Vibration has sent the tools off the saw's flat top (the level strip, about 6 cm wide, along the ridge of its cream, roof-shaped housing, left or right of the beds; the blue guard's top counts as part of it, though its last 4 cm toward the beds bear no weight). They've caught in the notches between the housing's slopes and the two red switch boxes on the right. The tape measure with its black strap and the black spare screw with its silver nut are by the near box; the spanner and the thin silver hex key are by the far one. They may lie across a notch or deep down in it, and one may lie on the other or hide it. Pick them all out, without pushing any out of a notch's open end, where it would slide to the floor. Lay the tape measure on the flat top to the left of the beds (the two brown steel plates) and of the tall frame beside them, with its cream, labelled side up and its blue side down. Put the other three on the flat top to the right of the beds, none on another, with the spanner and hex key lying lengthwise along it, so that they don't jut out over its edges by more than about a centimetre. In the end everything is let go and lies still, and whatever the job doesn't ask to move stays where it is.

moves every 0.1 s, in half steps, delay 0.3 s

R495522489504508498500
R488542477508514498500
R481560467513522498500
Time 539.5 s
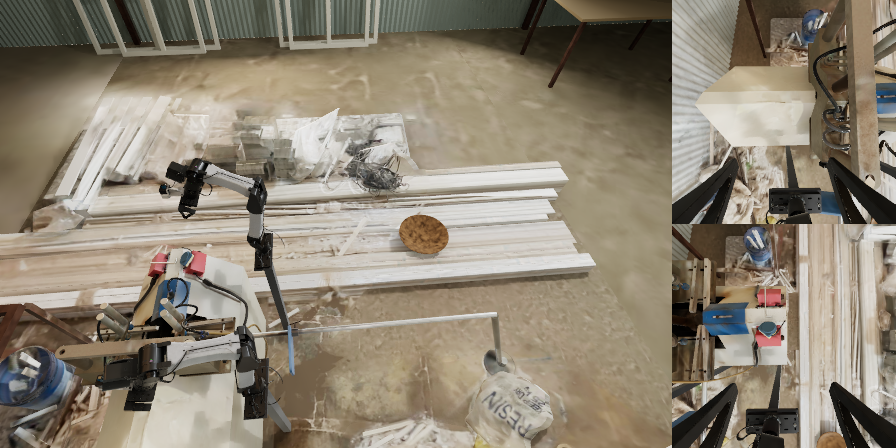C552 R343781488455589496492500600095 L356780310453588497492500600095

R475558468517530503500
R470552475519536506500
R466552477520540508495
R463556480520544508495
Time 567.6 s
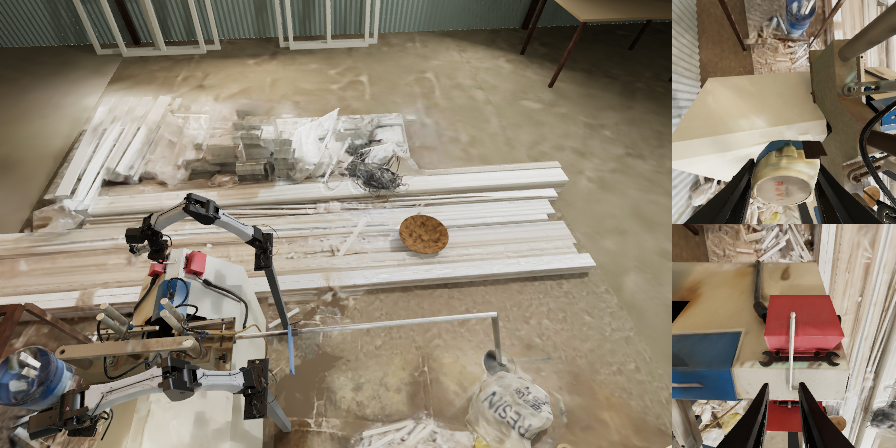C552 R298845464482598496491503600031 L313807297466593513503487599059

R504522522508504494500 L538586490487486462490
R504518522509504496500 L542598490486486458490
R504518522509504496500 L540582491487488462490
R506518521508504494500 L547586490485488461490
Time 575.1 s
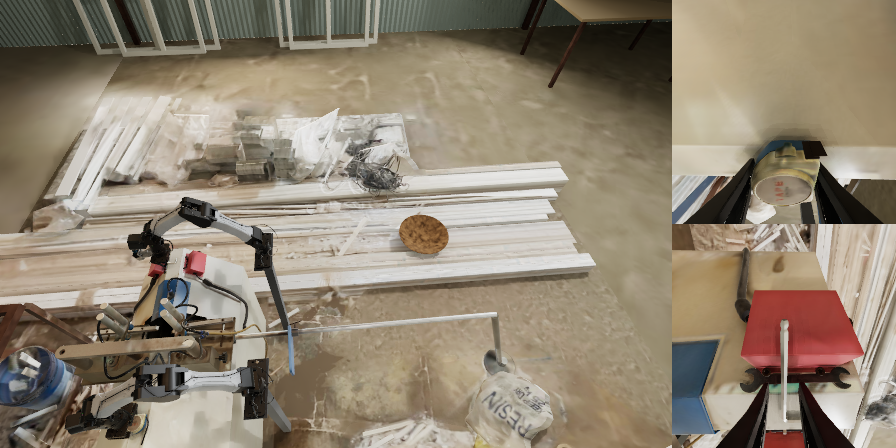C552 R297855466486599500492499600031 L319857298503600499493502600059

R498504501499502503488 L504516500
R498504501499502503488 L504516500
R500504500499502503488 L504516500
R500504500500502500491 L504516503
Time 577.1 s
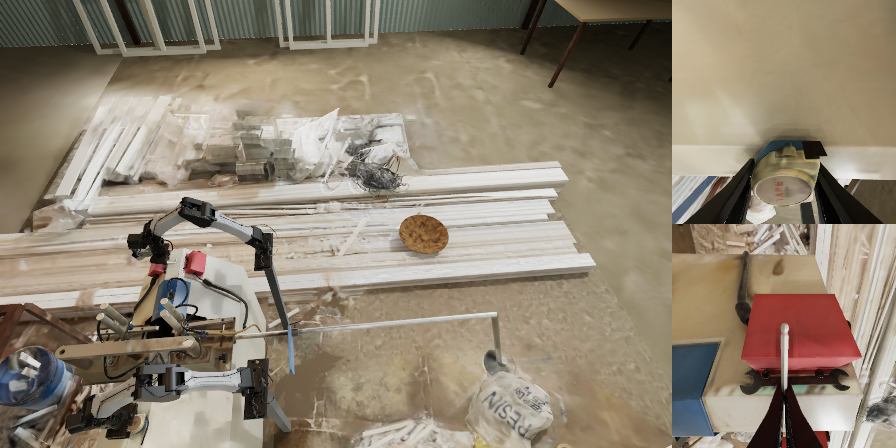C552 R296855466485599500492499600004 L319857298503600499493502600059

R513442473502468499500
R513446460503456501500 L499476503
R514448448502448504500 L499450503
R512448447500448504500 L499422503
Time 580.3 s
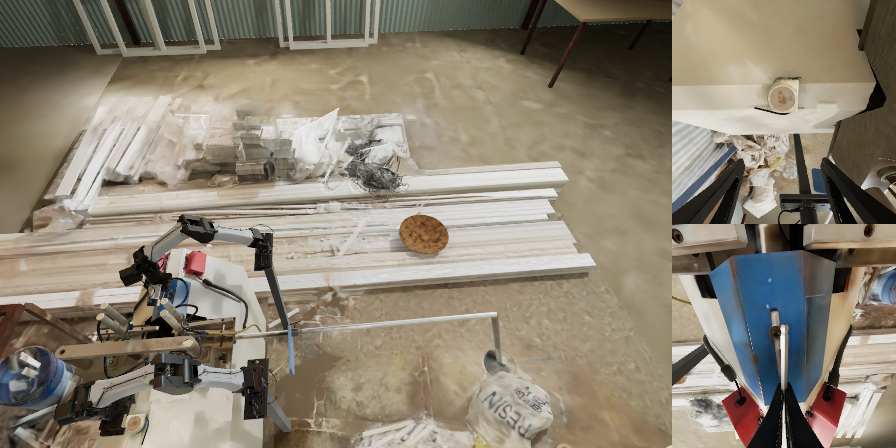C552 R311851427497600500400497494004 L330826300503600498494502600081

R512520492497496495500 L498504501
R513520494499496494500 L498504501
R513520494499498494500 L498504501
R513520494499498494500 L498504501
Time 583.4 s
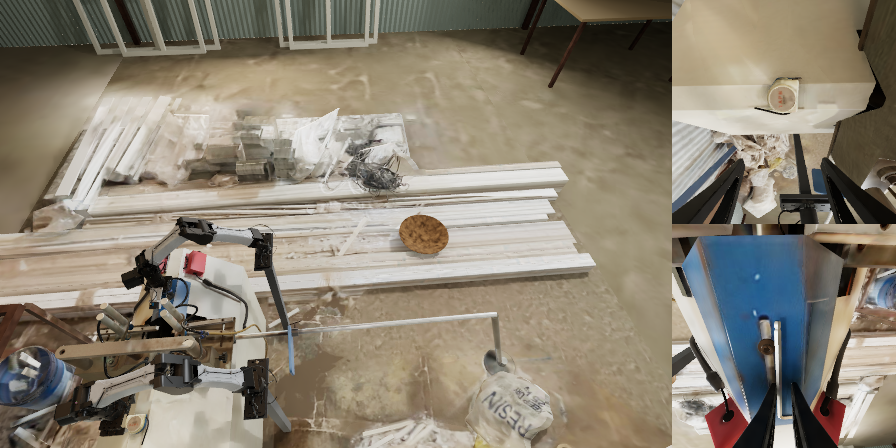C552 R309856427494600500400494492017 L329826300502600498494502600081

R514458502498500487500
R514450515500514487505
R513448525499528489505
R524466539502542486507
R526472547503550487505
R525470546502552490507
R528468547503554492505
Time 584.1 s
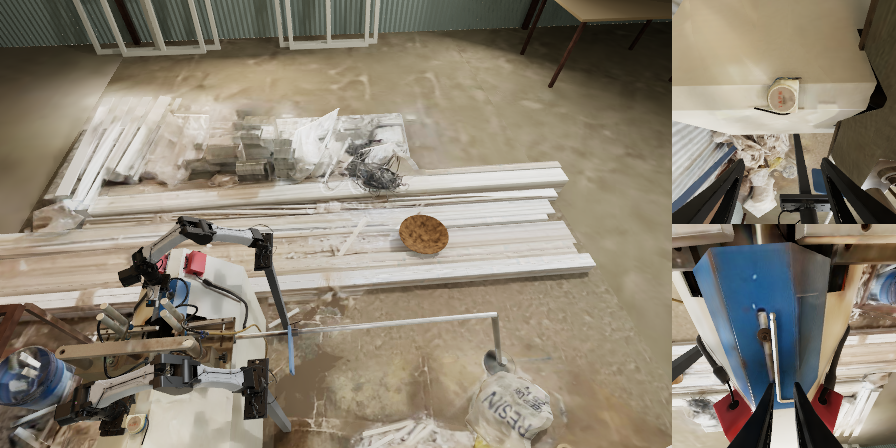C552 R309852430497600501400497501023 L329826300503600498494502600081

R525460546504556494507
R521454546503556496505
R518454545503556496507
R521458547503556496505
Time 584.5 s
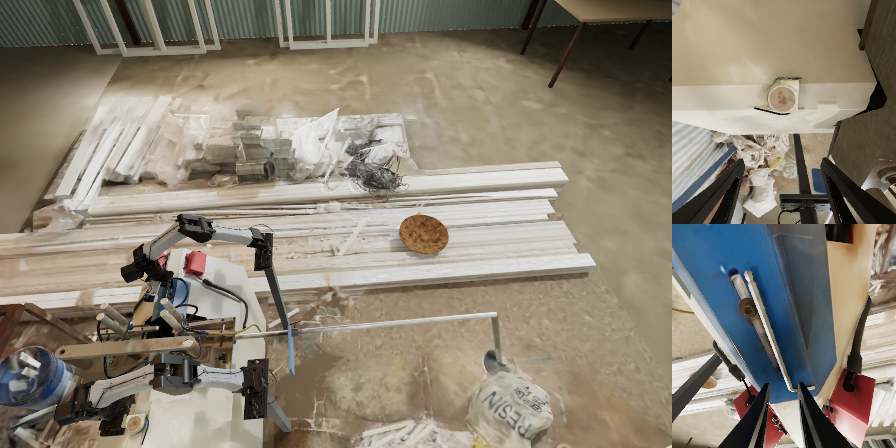C552 R311853437503600504403502526032 L329826300503600498494502600081

R523460547504556496507
R525460546504556496505
R522458545504556496507
R522458545504556496505
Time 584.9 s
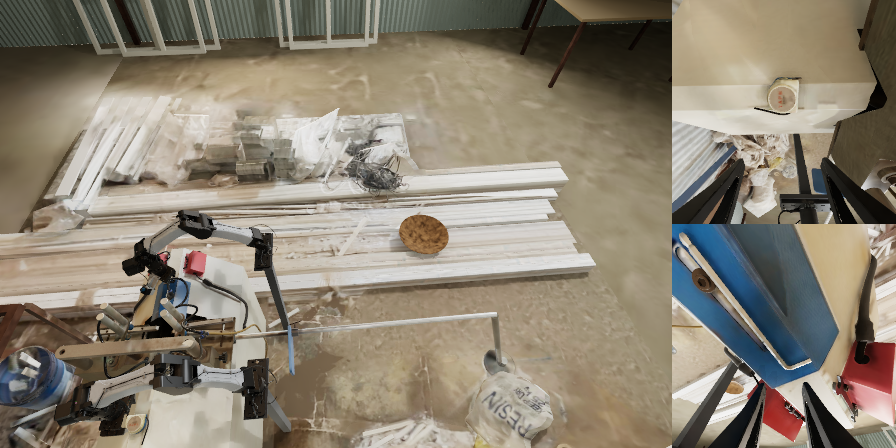C552 R312852444505600505414502550041 L329826300503600498494502600081

R523458547504556496507
R523458547504556496505
R525458546504556496507
R524458544504556496505
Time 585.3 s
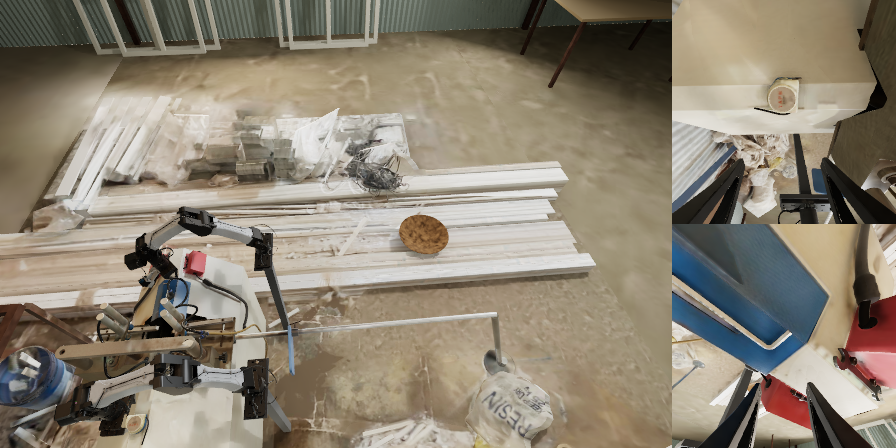C552 R313852450509599506430502571049 L329826300503600498494502600081

R524460544504556496507
R524460544504556496505
R526460543504556496507
R526460543504556496505
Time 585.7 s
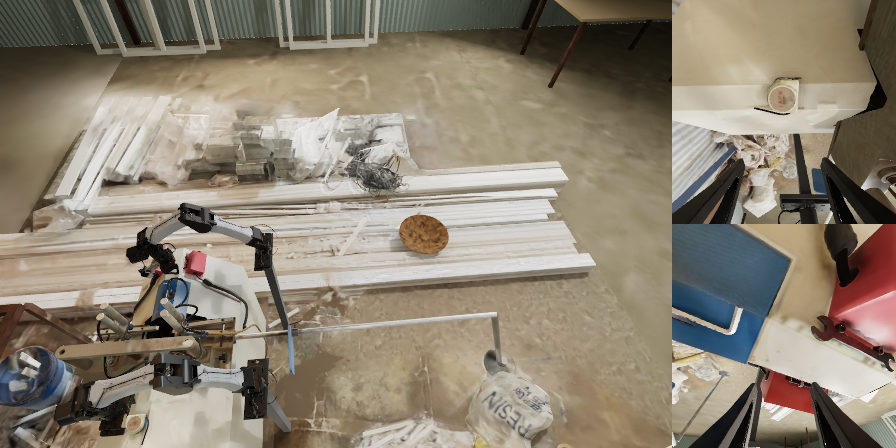C552 R314851458512599507451500587058 L329826300503600498494502600081

R527476536503548496506
R527488527503540496500
R524494517501530497500
R513496504499518503500
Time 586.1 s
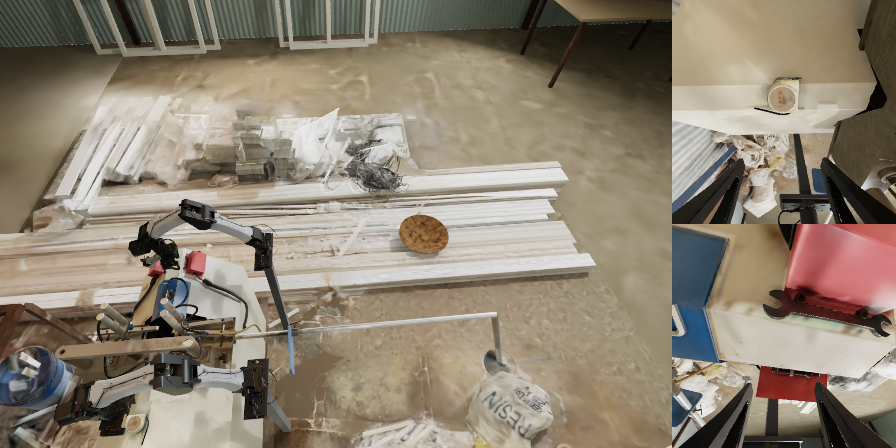C552 R316851465516599506475498597066 L329826300503600498494502600081

R506494499498512505500
R504492498498506505500
R499488498496504506500
R501488497496504506500
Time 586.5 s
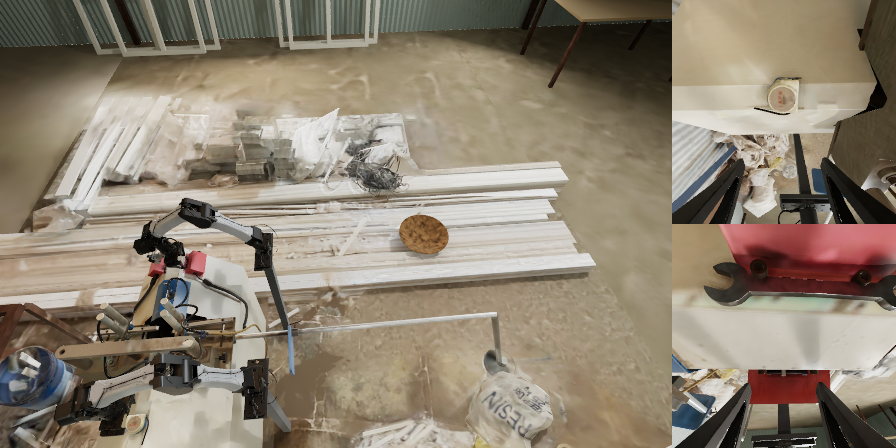C552 R320855468520598507486496599067 L329826300503600498494502600081

R504488498497504504500
R504488498
R501484497497504504500
R504482498
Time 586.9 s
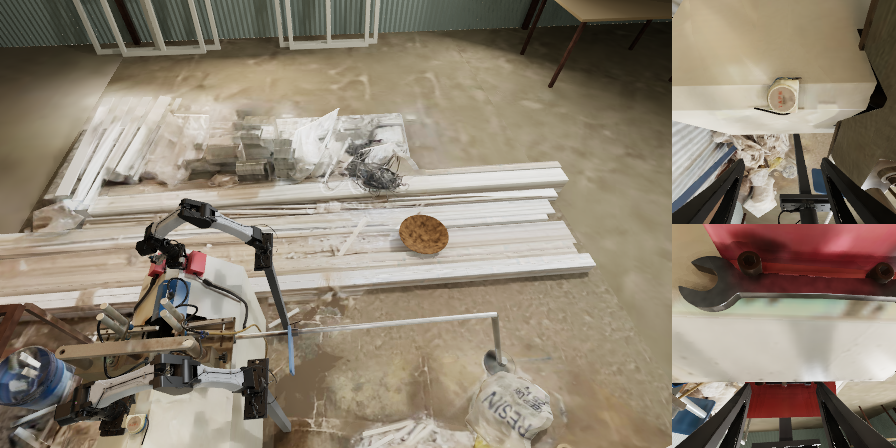C552 R320858468519598507486496599067 L329826300503600498494502600081

R501480497
R501478497
R499478498
R499478498
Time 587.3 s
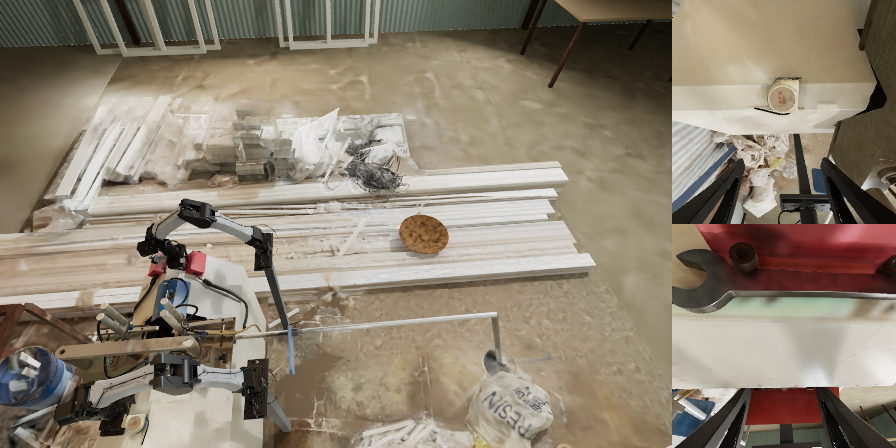C552 R320858468519598507487496599067 L329826300503600498494502600081

R499478498
R501478497
R501478497
R499478498
R499478498
R501478497
R499478498
R499478498
R499478498
R501478497
R499478498
R501480497
R501482497
R501482497
R503482496
R503482496
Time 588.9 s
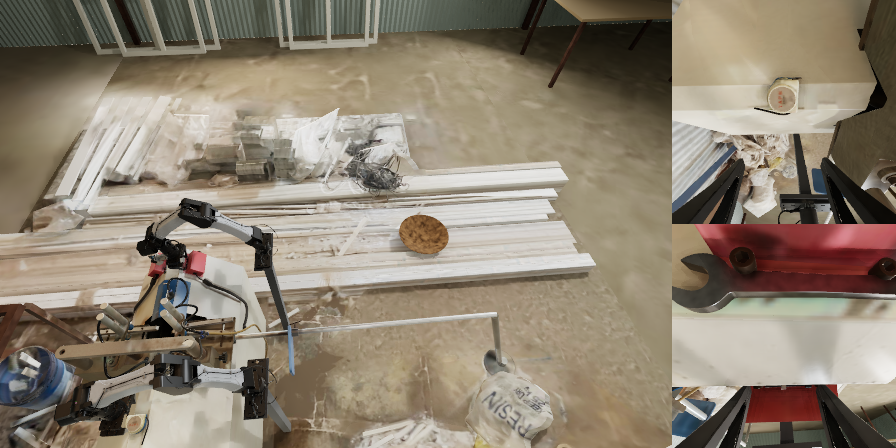C552 R320858468518598507487496599068 L329826300503600498494502600081

R503482496
R503482496
R503484496
R503486496
R504492498
R506496499
R506498499
R506498499
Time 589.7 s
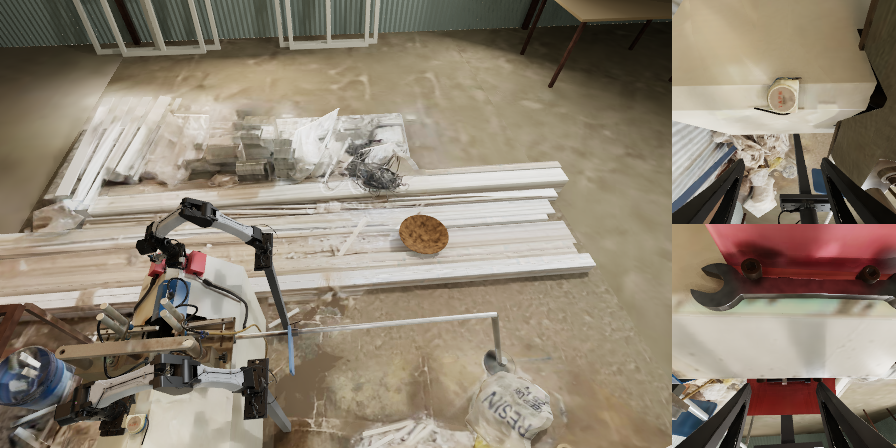C552 R319856467516599506488496599068 L329826300503600498494502600081

R507504505500500500500
R506510513
R506514513499500503500
R500516509
R497514504
R496514500
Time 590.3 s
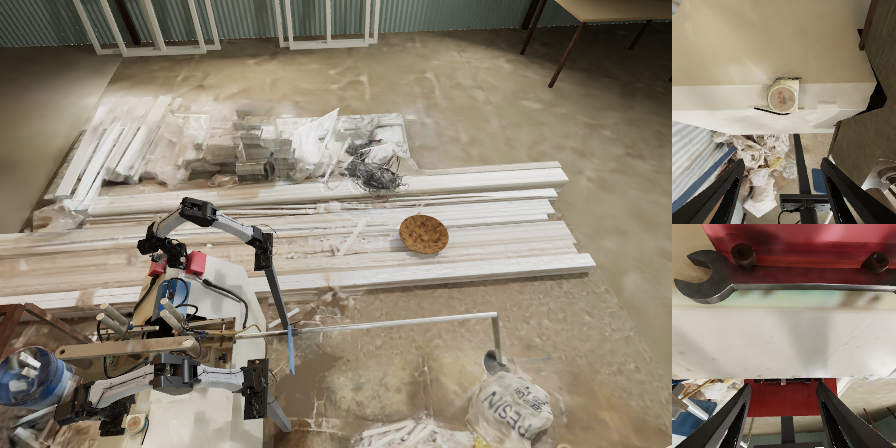C552 R321858469517598505489496599068 L329826300503600498494502600081

R498514501
R501516502
R501516502
R501516502
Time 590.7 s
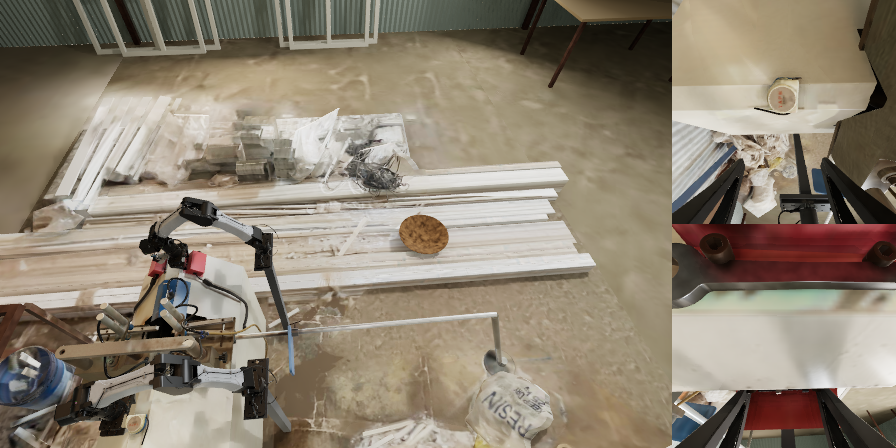C552 R320859469515599505490497599068 L329826300503600498494502600081

R501516502
R501516502
R503516501499496498495
R503516501501496497495
R504514500501496497490
R504514500501496497490
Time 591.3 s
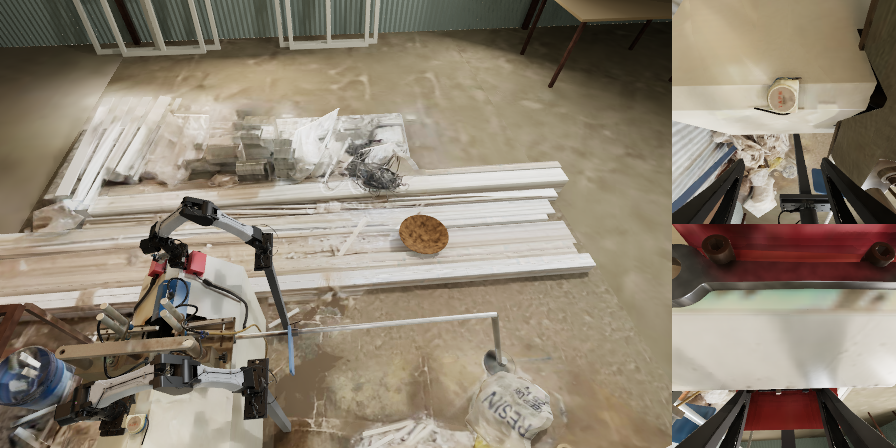C552 R320859469515599505490497599066 L329826300503600498494502600081

R504514500501494497490
R504514500501494497490
R506514499500494496490
R505514497500496496490
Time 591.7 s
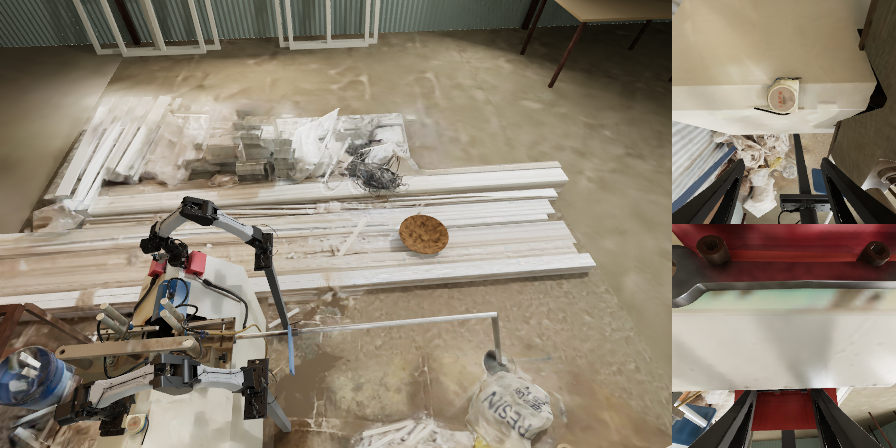C552 R320859470514599505490497599053 L329826300503600498494502600081

R504514498500496496490
R504516498501496497495
R501516497499496498495
R501516497499496498495
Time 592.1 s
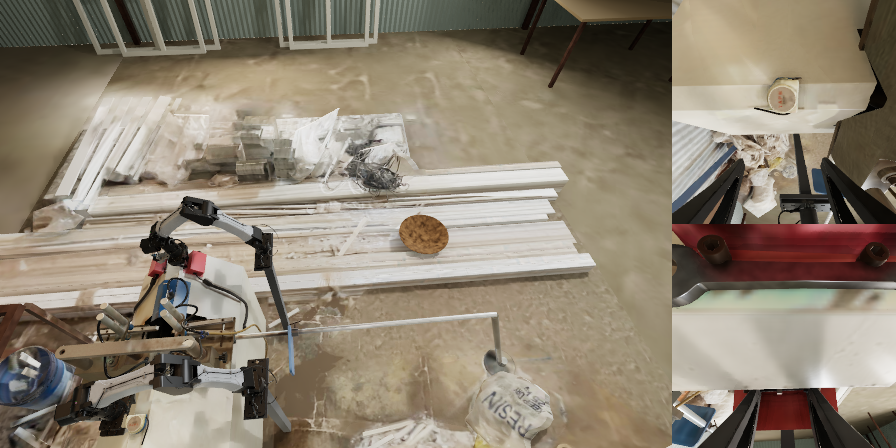C552 R320859470514599505490497599047 L329826300503600498494502600081

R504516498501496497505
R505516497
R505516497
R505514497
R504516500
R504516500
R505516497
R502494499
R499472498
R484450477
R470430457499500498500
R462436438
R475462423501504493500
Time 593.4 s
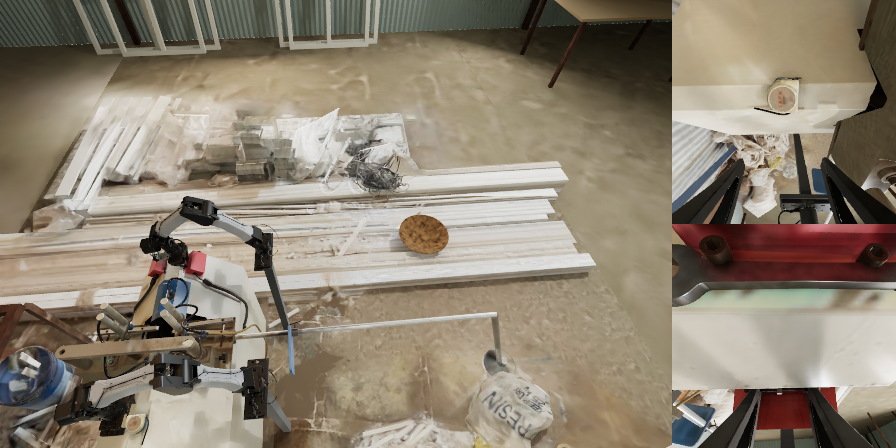C552 R319857469514599505490497599048 L329826300503600498494502600081

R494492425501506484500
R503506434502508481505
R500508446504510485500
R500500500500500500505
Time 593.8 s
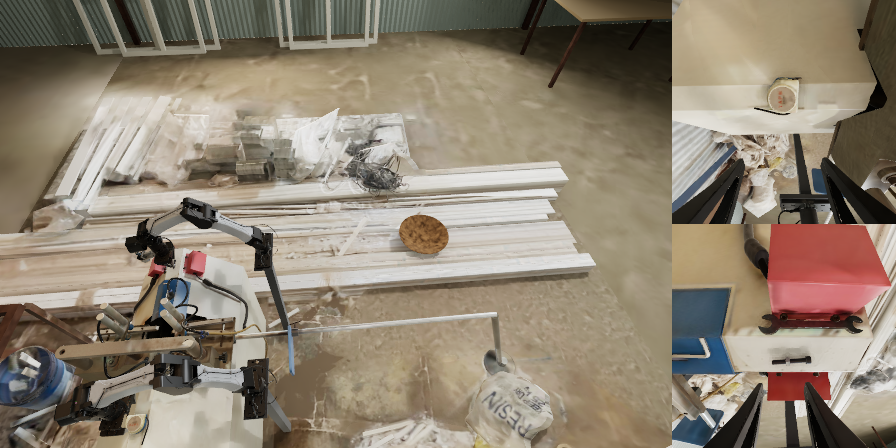C552 R309847459507600503488497599043 L329826300503600498494502600081

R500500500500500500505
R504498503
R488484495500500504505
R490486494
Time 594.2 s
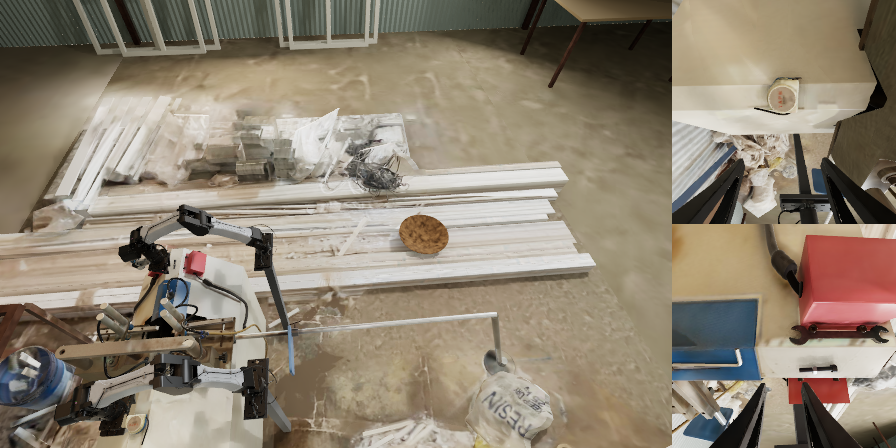C552 R309849454511599504489497599035 L329826300503600498494502600081

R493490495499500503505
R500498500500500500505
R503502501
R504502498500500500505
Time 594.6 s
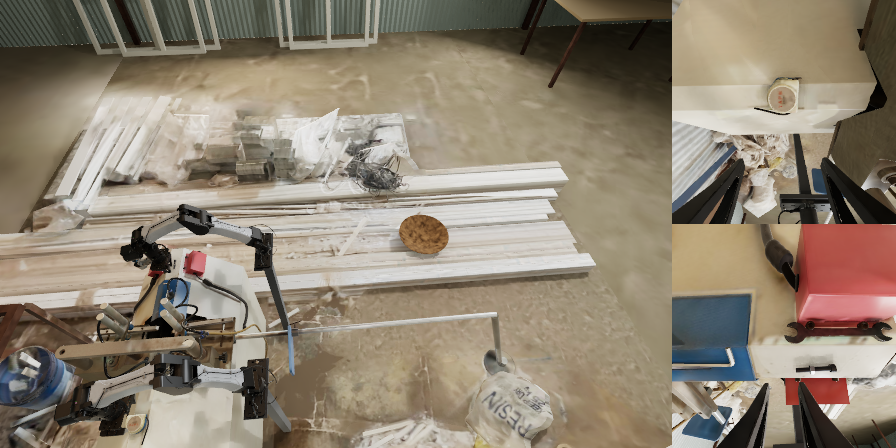C552 R309849454510599503490498599029 L329826300503600498494502600081

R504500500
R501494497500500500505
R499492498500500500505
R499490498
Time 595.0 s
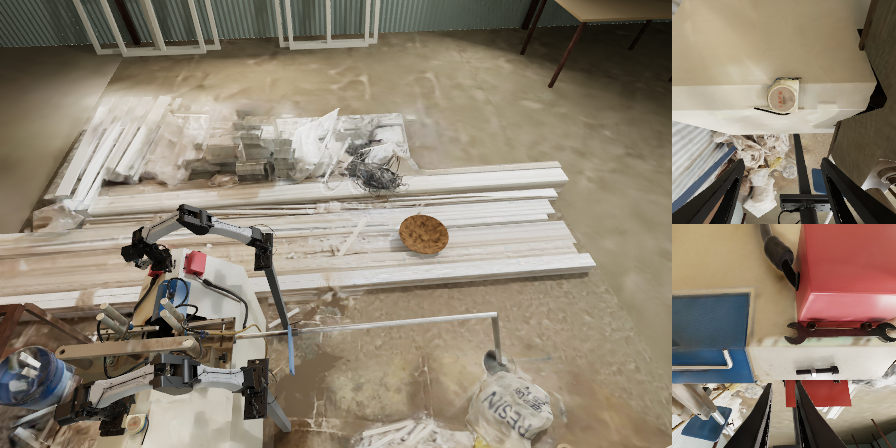C552 R309850455510599504490497599023 L329826300503600498494502600081

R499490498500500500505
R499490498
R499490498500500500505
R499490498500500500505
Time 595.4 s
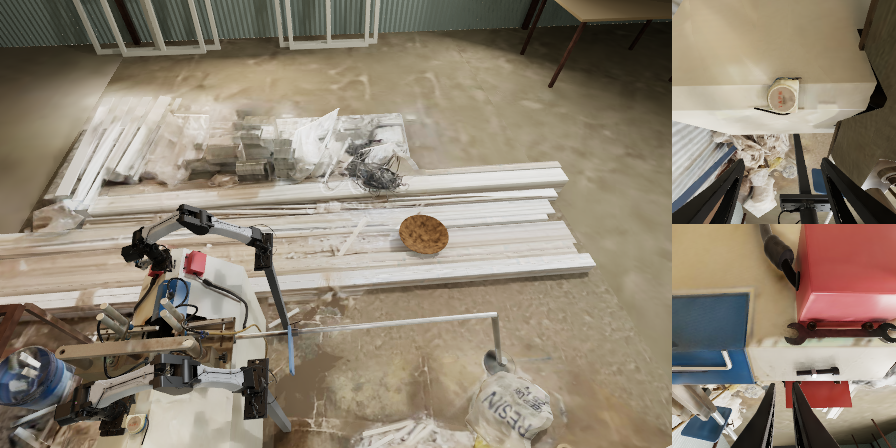C552 R309850455510599504490497599017 L329826300503600498494502600081

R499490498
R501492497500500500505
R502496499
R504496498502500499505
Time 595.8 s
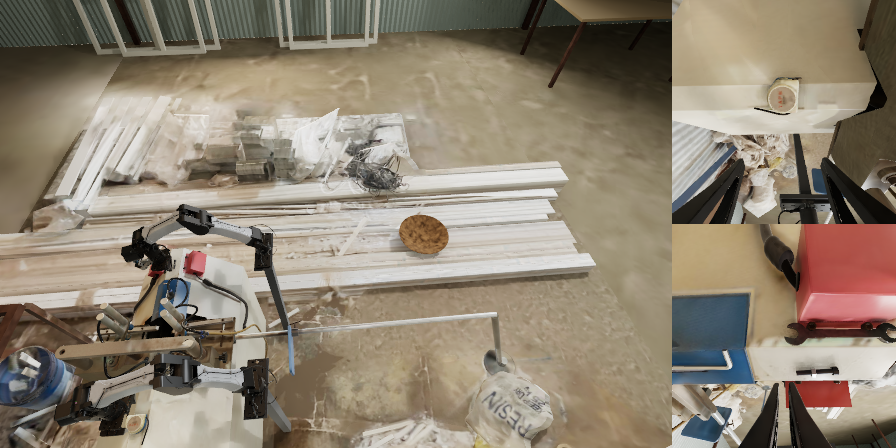C552 R309849454510599503490498599011 L329826300503600498494502600081

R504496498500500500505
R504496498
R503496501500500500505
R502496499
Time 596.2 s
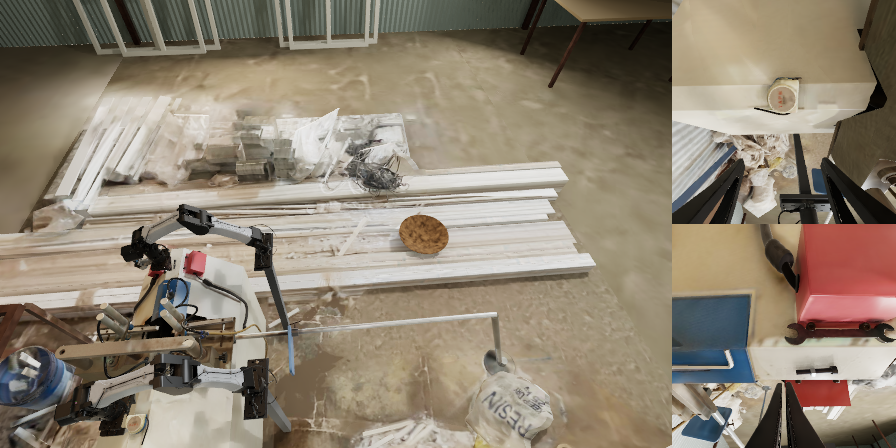C552 R309849454510599503490498599004 L329826300503600498494502600081

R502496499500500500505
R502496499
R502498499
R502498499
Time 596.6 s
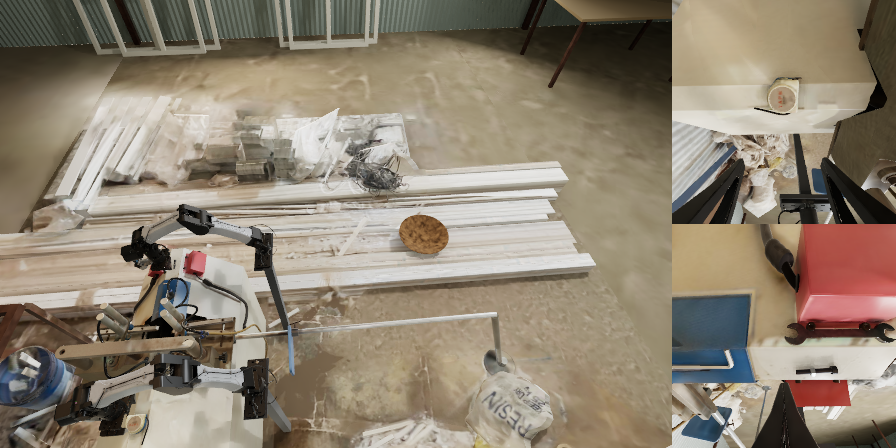C552 R309849454510599503490498599000 L329826300503600498494502600081

R502496499
R502498499
R502498499
R502496499
R502496499
R503496501500490500514
R504494503500482500506
R503492505501468502500
R502488508499456503500
R503486510499450503506
R502484513500446504506
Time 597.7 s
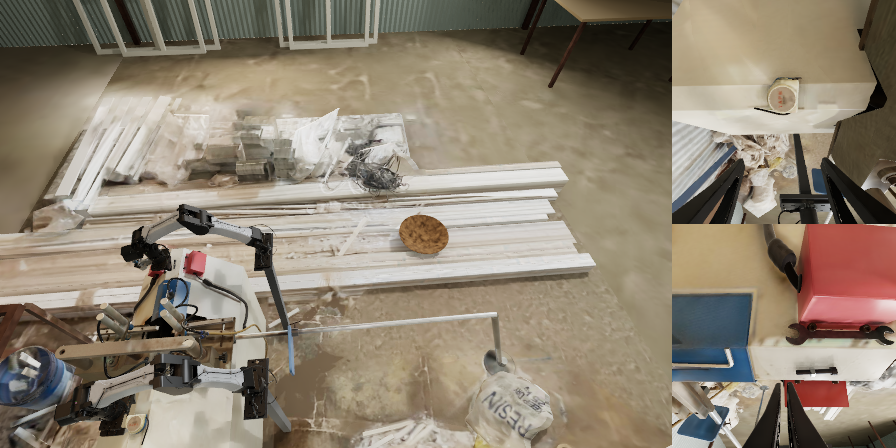C552 R309849454510599503484498599002 L329826300503600498494502600081

R501484515501444506507
R499486516499444507500
R496486518499444507505
R493488517500442509500
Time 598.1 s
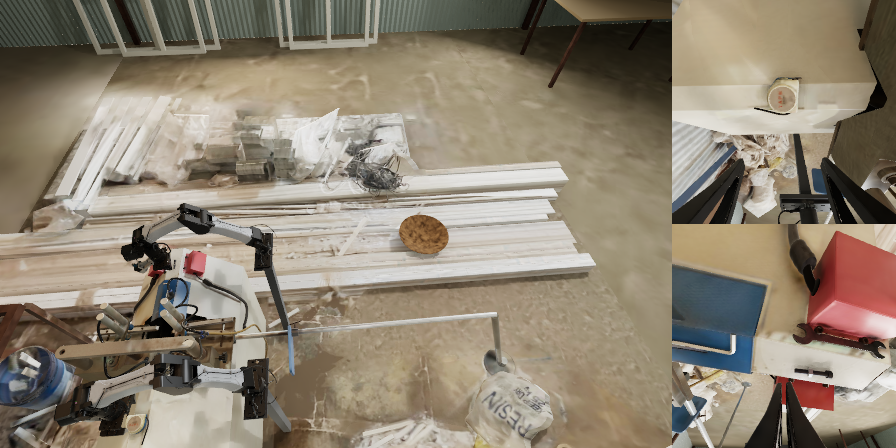C552 R309848455509600504461500592008 L329826300503600498494502600081

R495488516500442509505
R496488513502442508500
R493486513500442509506
R494486514500442509500
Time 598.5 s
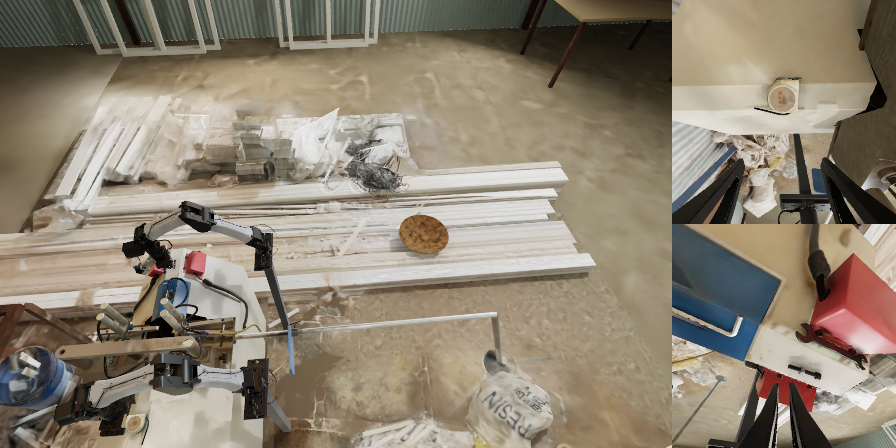C552 R310846457506600504438501579014 L329826300503600498494502600081

R496488515499444507505
R496488515499444507500
R496488513499442507505
R497490513501442506500
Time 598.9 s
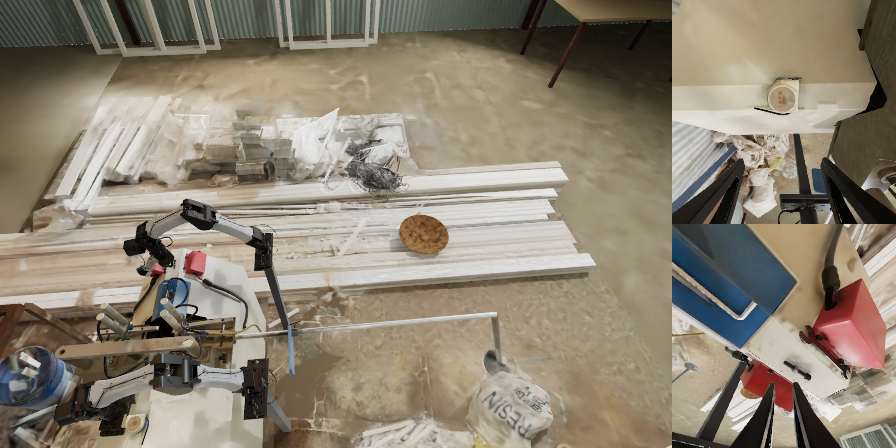C552 R309845458503600504420500559021 L329826300503600498494502600081

R496488511501442506505
R496488511499442507500
R497488513499442507505
R499488512499442507500
